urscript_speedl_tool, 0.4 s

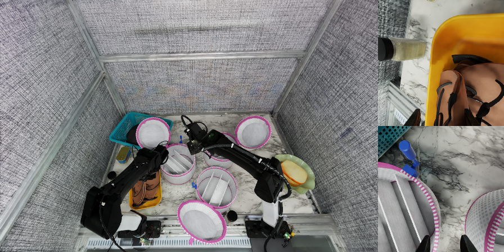R 13 724 464, -21 85 47, 90 -1 43, 28. L -273 775 321, -57 82 10, 81 53 27, 42. Camera 903, -2 77 64, 100 2 0

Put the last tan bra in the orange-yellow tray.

speedl(in_tool([0.001, 0.000, -0.004, 0.00, 0.00, 0.00]), a=5) # right
rq_move(178) # right
speedl(in_tool([-0.004, -0.001, -0.005, 0.01, -0.02, 0.01]), a=5) # left
rq_move(137) # left
